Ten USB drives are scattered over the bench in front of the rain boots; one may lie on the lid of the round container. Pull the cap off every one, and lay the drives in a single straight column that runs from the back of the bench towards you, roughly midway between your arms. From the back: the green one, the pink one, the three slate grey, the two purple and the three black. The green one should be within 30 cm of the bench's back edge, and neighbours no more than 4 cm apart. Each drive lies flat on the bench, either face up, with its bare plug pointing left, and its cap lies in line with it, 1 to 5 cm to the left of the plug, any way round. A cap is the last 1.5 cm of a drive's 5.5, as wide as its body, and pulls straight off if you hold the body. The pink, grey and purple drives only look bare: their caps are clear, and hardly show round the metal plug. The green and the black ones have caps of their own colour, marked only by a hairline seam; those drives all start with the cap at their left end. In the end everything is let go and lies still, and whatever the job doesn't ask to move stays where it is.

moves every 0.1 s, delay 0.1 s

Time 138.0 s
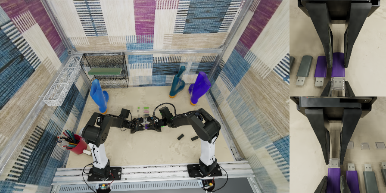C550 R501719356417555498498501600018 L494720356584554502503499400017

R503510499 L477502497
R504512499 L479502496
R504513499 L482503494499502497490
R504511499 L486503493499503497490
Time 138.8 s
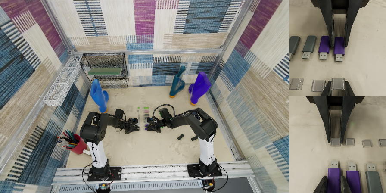C550 R500723356417555498498501600025 L485723356584554503504500400017

R505504498 L499495498500501496490
R504504498 L499495498499501496490
R504504497 L499495498499501496490
R505497497 L498495497499501497490
R505490498 L498495498500501497490
R509476498 L498495498500501497490
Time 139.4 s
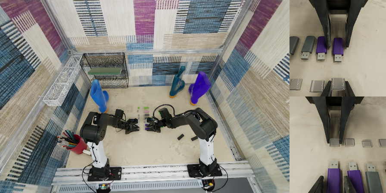C550 R500723356417556498498501600030 L485723356584554503503500400017

R512461498 L498495498500501497490
R512454500 L499495498500501497490
R522461505502498502500 L498495498499501497490
R534475508500496501500 L498495499499501497490
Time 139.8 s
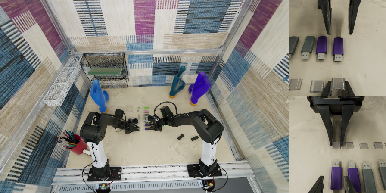C550 R502714356417556498498501600030 L485723356584554503503500400017

R541487506499495500500 L498495499499501497490
R543491505499494500521 L499494499500501496490
R541490503500492501521 L499494500500501496490
R542489504500491502512 L499494500500501496490
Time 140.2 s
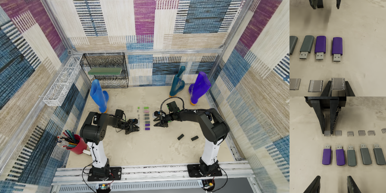C550 R517712363418557498499502600050 L485723355584554502503499400017

R529491498500491502500 L499494500500500496490
R531496497498491502500 L499494500500500496490
R535502497496491501500 L499494500500500497490
R537502499496491502500 L498494499500501497490
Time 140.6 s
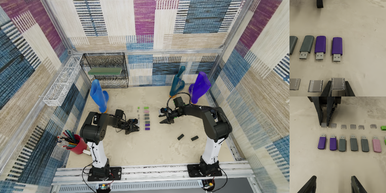C550 R526709368418557495492498600050 L485723355584554502503499400017

R542501502496492502500 L498494499500501497490
R542499500496492502500 L499494499500500497490
R536499496495491503500 L499494500500500496490
R529504492495492503500 L499494500500500496490
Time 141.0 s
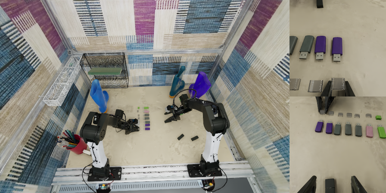C550 R538710374419557493489497599050 L485723355584554502503499400017

R521508489494492503500 L498494499500501497490
R516510488494493503500 L498494499500501497490
R512509489495494503500 L498494499499500497490
R510505489495496503500 L499494500500500496490
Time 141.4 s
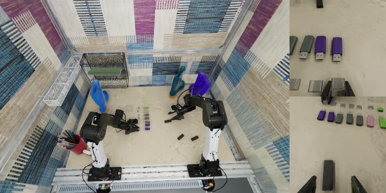C550 R545713376419557487483497598050 L485723355584554502503499400017

R506504489495497502500 L499494500500500496490
R505504491495498502500 L499494500500500496490
R502506490495499502500 L498494499499500497490
R502507490494499502500 L498494499499500497490
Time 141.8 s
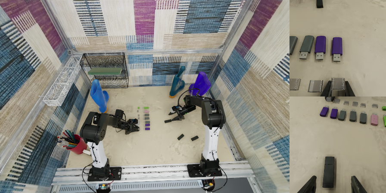C550 R546716375419556485479497598050 L485723355584554502503499400017

R501507490494499501500 L499494499500500497490
R501507491495500501500 L499494500500501496490
R502504492495500501500 L498494500500500496490
R503502492496500501500 L498494499499500497490
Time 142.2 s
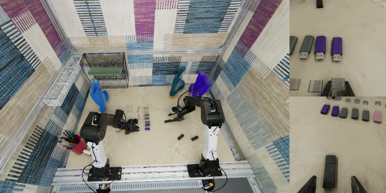C550 R546718375419556484479497598050 L485723355584554502503499400017

R502501491495500501500 L498494499499500497490
R502501491495500501500 L499494499499500497490
R502501491495500501500 L499494500500500497490
R503501492495500501500 L499494500500500497490
R503501492495500501500 L499494499499501497490
R502501492495500501500 L499494499499501497490
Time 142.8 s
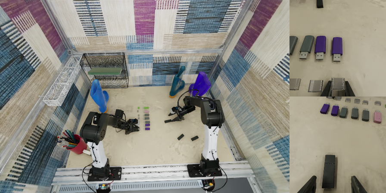C550 R546718375419556484478497598050 L485723355584554502503499400017

R501499492495500501500 L499494499500500497490
R501499492495501501500 L499494500500500496490
R501499492495501501500 L499494500500500496490
R501499492495501501500 L499494500500501497490
R501499492495500501500 L499494499500501497490
R501499492496500501500 L499494500500500497490
R501499492496501501500 L499494500500500496490
R501499493496501501500 L499494500500500496490
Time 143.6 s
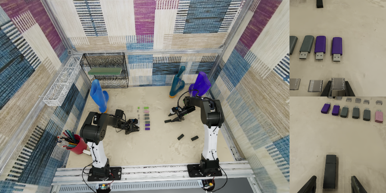C550 R546719375419556483478498598050 L485723355584554502503499400017

R501499493496501501500 L499494499500501497490
R501499493496500501500 L499494499500501497490
R501499493496500501500 L499494499500500497490
R501499493496501501500 L499494500500500496490
R501499494496501501500 L499494500500500497490
R501499494496501501500 L499494499500501497490
R501499494496500501500 L499494499500501497490
R501499494496500501500 L499494499500500497490
R501499494496501501500 L499494500500500497490
R501499494497501501500 L499494500500500496490
R501498494497501501500 L499494499500501497490
R498505492497501501500 L499495500500501497490
R494512490497501501500 L499495501499500497490
